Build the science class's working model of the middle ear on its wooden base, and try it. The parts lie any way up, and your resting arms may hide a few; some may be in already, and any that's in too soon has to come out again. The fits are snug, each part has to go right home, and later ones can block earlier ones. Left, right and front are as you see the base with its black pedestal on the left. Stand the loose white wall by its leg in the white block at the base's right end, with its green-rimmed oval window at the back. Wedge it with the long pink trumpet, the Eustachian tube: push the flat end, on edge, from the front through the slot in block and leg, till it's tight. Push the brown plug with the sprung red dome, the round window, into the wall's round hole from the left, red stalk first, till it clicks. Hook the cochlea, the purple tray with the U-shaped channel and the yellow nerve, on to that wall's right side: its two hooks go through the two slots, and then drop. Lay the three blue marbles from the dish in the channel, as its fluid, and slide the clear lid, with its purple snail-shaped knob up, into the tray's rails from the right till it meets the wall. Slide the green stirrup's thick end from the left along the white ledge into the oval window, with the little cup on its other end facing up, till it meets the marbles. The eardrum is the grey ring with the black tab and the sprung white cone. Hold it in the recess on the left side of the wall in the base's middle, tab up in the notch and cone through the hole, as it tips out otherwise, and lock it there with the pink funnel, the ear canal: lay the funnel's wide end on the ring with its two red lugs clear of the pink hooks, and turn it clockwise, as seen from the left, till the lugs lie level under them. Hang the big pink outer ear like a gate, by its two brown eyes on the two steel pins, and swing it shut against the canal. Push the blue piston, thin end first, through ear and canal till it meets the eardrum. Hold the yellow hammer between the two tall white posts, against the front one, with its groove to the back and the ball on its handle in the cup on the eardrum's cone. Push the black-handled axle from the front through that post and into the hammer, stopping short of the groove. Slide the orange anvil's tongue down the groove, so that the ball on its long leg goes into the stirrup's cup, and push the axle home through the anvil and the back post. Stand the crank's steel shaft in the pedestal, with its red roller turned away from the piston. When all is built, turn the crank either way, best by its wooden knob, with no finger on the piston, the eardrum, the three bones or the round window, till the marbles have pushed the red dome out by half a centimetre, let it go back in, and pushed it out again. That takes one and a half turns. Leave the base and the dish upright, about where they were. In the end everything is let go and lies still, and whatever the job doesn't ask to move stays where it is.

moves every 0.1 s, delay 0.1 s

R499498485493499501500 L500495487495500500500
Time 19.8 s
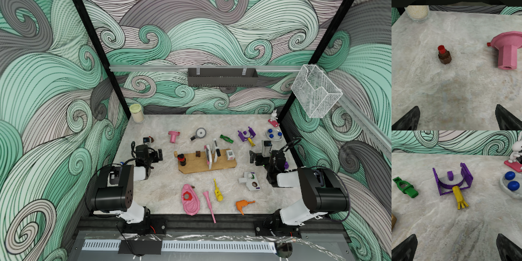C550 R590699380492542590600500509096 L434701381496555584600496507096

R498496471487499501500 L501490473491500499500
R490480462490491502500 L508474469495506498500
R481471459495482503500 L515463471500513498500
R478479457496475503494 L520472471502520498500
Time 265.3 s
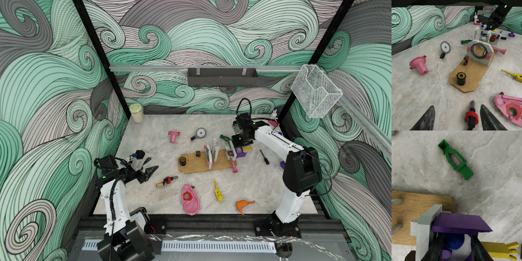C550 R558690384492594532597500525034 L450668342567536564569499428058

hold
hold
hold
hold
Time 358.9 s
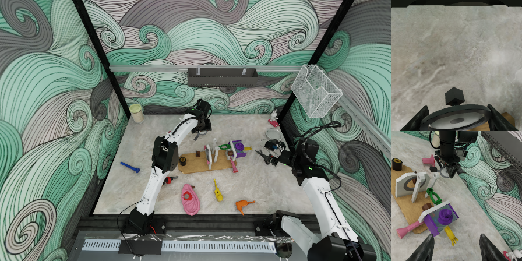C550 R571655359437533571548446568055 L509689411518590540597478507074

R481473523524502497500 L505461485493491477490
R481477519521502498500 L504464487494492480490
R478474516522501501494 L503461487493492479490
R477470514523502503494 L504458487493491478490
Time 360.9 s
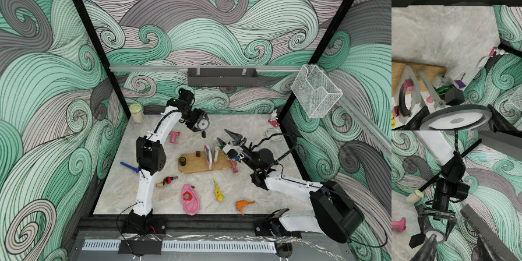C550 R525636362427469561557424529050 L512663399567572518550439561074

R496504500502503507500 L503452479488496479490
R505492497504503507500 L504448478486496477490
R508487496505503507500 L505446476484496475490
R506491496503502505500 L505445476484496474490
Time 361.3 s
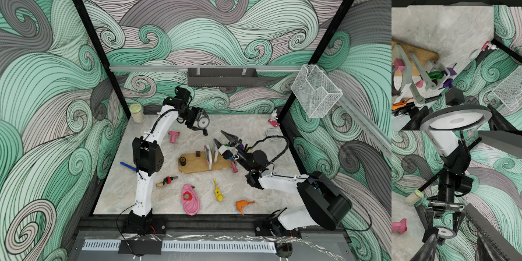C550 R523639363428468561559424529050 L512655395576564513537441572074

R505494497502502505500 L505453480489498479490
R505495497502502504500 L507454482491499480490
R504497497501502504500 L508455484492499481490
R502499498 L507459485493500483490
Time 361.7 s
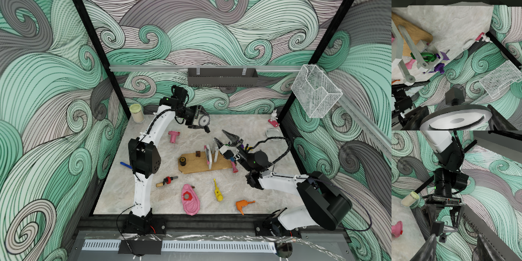C550 R524638362430465562561426527050 L513650392583555510525447581074

L508463485496501486490
L509466486498502488490
R500502500 L510470485498503489490
R499503500 L511471484499503489490
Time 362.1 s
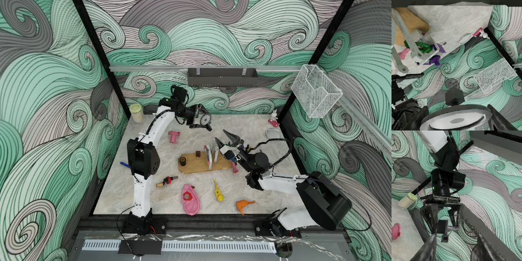C550 R524637362431463562563427526050 L515647392586551510520450584074

R499503500 L512472483499504489490
L513471482499504490490
L512469483501504490490
L509469484501504491490
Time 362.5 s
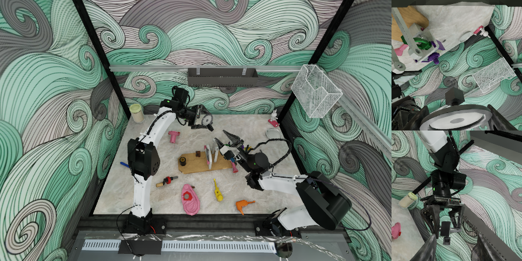C550 R524637362431463562563427526050 L517648391587549509519451585074

L505471485502504491490
L504471486502504492490
L504471486502504492490
L503471486502504492490
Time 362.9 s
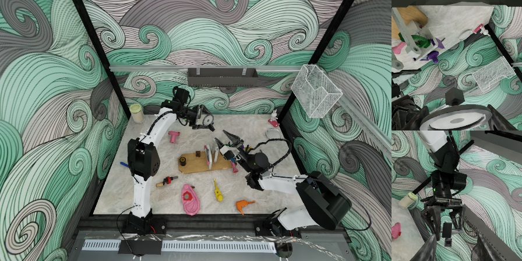C550 R524637362431463562563427526050 L518647391588547508518451586074

L503474487502504493490
L502482491501503495490
L502494496
L502502500
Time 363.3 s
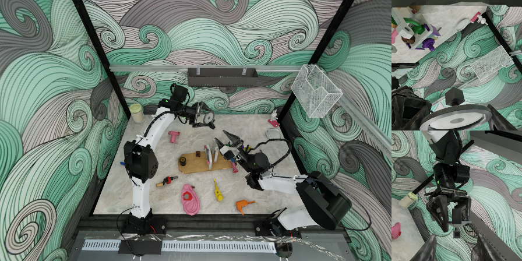C550 R524637362431463562563427526050 L518639387591541507517448584074

L501505501
L501505502
L500505502
L500505502
L500505502
L500505502
L500505502
L500505502
L500505502
R494496505 L500504502
R487492511 L500504502
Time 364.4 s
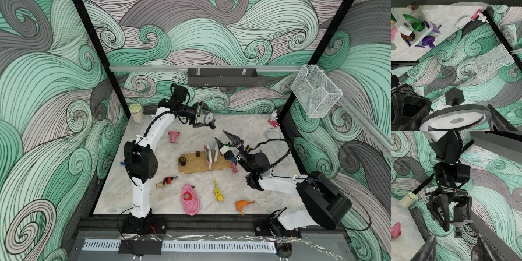C550 R524638362431464563563427527050 L519639387591541506517448584074

R488491511 L500504502
R487485512502500500500 L500503502
R490485511
R488484512
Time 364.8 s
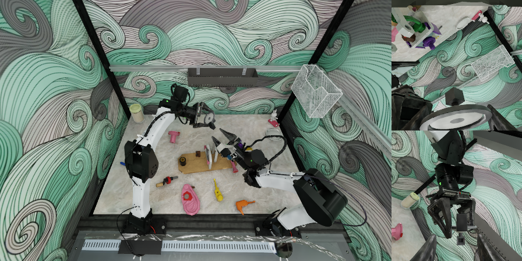C550 R520636365430465562561426528050 L519640388591541506517449584074

R491487509
R493489508
R494489508
R494488509
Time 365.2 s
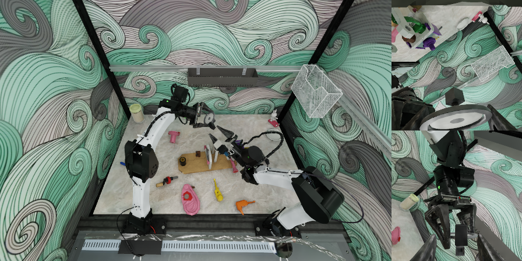C550 R517635367429465561561426529050 L519640388591541506517449584074

R493487509503501501500
R494487509503501501500
R494488508503502501500
R496489506
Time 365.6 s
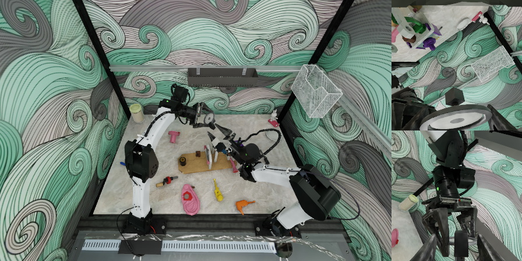C550 R515634369429465561561426529050 L519640388591542506517450585074

R498490504
R500490504
R501490504
R501490504
R501490504502502501500
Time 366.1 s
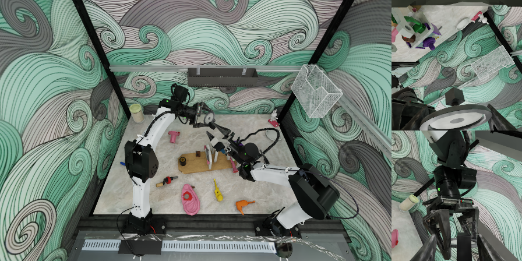C550 R514634369429465561560426528050 L519640388591541506517449584074

R501491503
R501495502
R501498502
hold
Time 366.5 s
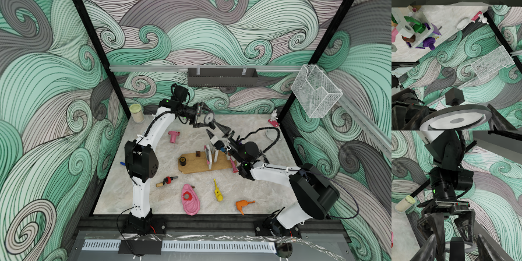C550 R514632370430464561561425526050 L519640388591541506517449584074

hold
hold
hold
R500499499500500500460
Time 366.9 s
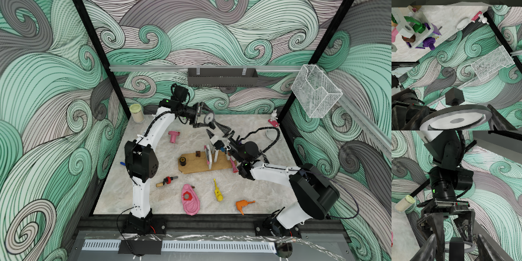C550 R514632370430464561561425526050 L519640388591541506517449584074

R500499499500500500460
R500499500500500500470
R501499500500500500484
R501499499500500500485
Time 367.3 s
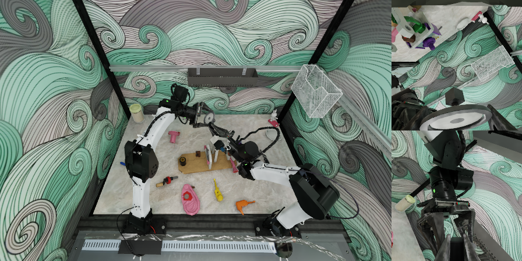C550 R514632370430464562561425526015 L519640388591541506517449584074

R500499499500500500485
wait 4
L500501500500500500522
L500500499500500500522
L500500500500500500520
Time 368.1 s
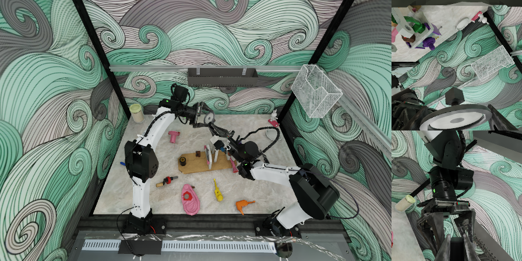C550 R514633370429466562560425527015 L519640388591541506517449584094

R501496498
R502494498503499502490
R502494497503499502490
R501494497503499502490 L492499498499500501500
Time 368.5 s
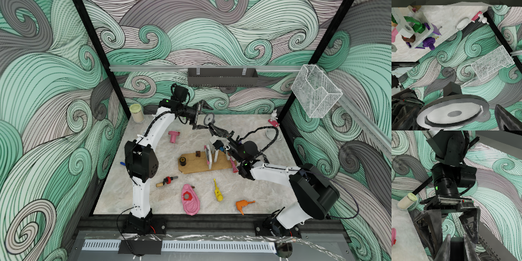C550 R514633371429466562560425528015 L519640388591541506517449584094

R500494496502499502490 L484498496
R500496497 L478493495
R500498499 L472489496
L469482496
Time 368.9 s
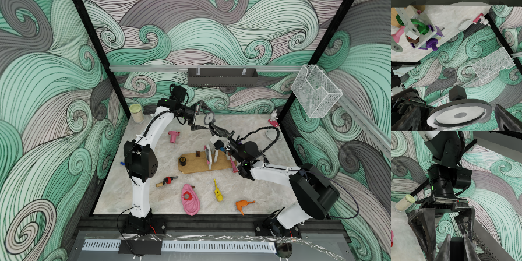C550 R514632370430464562561425526015 L515640387590543506518450585094

L469481495502501499500
R502516497494498496490 L475496495506503504500
R505531494488497491490 L480513496510505510500
R504532493488497491490 L488517497508505510500
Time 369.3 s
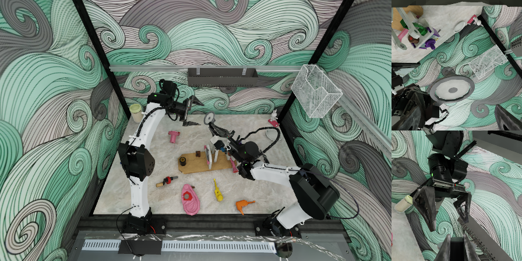C550 R515633369429466561560425528015 L506634388589544509519444581094

R495538496484496488490 L487523501511504514500
R485544501480495486490 L484528506513503518500
R477550502476493482490 L481532507515502521500
R474548502474492481490 L479534507516502522500
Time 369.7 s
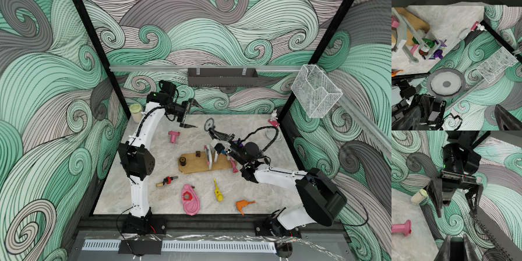C550 R513643368424483562550424541015 L503639388583554512530438572094

R471541499474491481490 L479534507516503522500
R471540497474490481490 L478531506517503523500
R474542495474490480490 L479522507521503522495
R476547493473490479490 L479517507523504522495
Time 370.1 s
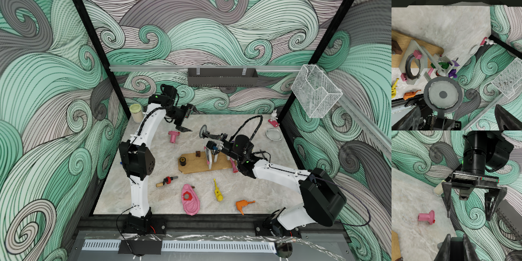C550 R505647368418506557535427559015 L498652391571568517545437564093

R479551492472491478490 L478512508525504521492
R481553489472491478490 L480510509526504521495
R485550487473491478490 L481510510526504521493
R487547485473490479490 L482510511526504521495
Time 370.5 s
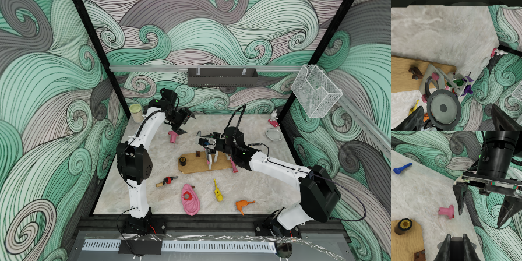C550 R500654367417527548521435573015 L493658392560576526558437552085

R491543483474490480490 L481509513526504521492
R493541481474490480490 L481509513526504521495
R497540480474490481490 L481508514527503521493
R500539479473490481490 L481507514527503522495
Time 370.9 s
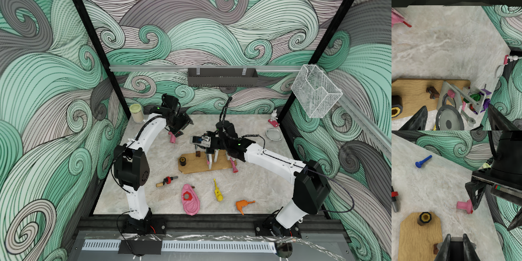C550 R496660366420550533505451587015 L487667393545580540573442535075

R504539478472489482490 L481505514527503522492
R507538478470489482490 L481502515527504521495
R508535480470490484490 L481502516528503521493
R511533484470491486490 L481501516528503521495
